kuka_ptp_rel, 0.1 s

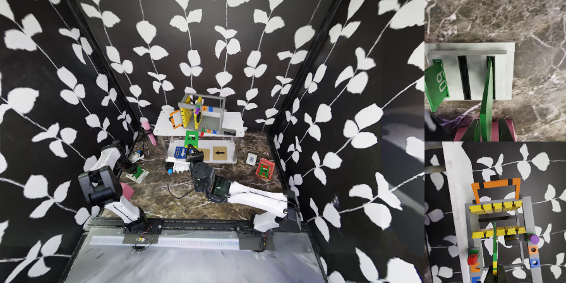R joints 73 79 73 10 53 -86, 246 37 417, 94 34 2, 2 -12 99, 3. L joints 24 98 75 -64 1 48, 286 431 93, 4 -2 -100, -40 -92 0, 17. Camera -125 -57 908, 64 0 -77, 2 -100 2

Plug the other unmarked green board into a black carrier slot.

R: PTP_REL {A1 -0.02, A2 -2.99, A3 -3.39, A4 0.53, A5 -2.04, A6 0.86}
R: GRIP(0.0)
L: PTP_REL {A1 -0.16, A2 -0.28, A3 1.30, A4 -1.74, A5 0.28, A6 -0.26}
L: GRIP(16.6)
